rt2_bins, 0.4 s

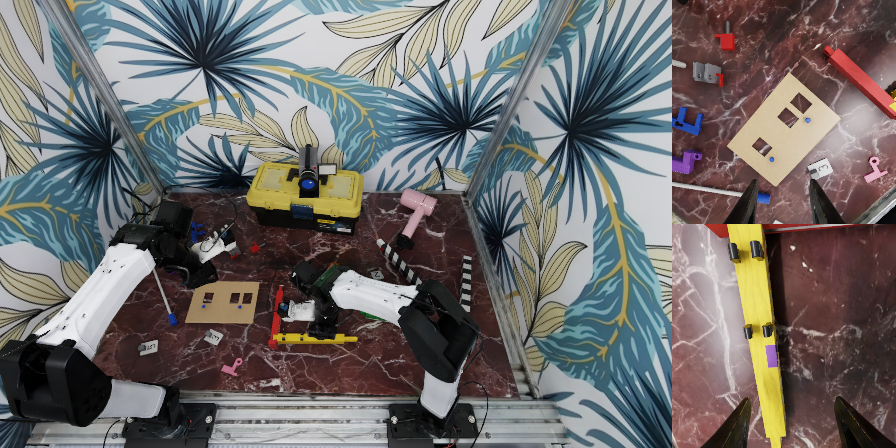R 211 -40 56, 1 11 -99, 100 -7 0, 57. L 295 238 182, 25 -20 -95, -76 -65 -6, 36. Camera -109 -63 898, 62 -1 -79, 0 -100 2

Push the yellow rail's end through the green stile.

0 140 82 133 120 126 121 95 128 128 128 128 128 128 155
